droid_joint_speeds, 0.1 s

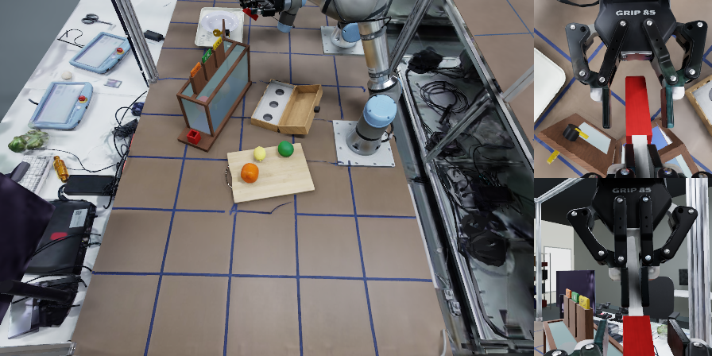R joints 86 -61 131 -264 -47 9, 529 -93 324, 76 63 17, 64 -77 0, 54. L joints -116 -121 -47 -105 83 -245, 552 -73 355, -9 -8 -99, -64 77 0, 14. Camera 457 1128 1017, -2 -49 -87, -100 -2 4

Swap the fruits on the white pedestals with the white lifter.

[0.00, 0.00, 0.00, 0.00, 0.00, 0.00, 0.85, 0.00, 0.00, 0.00, 0.00, 0.00, 0.00, 1.00]
